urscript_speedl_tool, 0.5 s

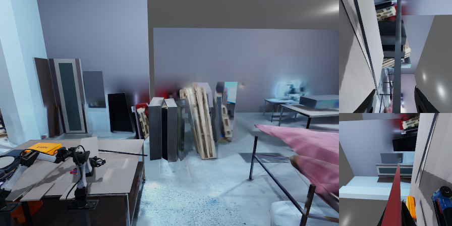R -771 852 1470, -15 -8 99, -4 100 7, 14. L -1054 844 1633, 29 1 96, 0 -100 1, 52. Camera 1041, 0 24 97, 100 0 0

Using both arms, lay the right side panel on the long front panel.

speedl(in_tool([-0.001, 0.002, -0.002, 0.00, -0.01, 0.00]), a=5) # right
rq_move(255) # right
speedl(in_tool([-0.040, -0.001, 0.034, 0.00, 0.00, 0.01]), a=5) # left
rq_move(251) # left
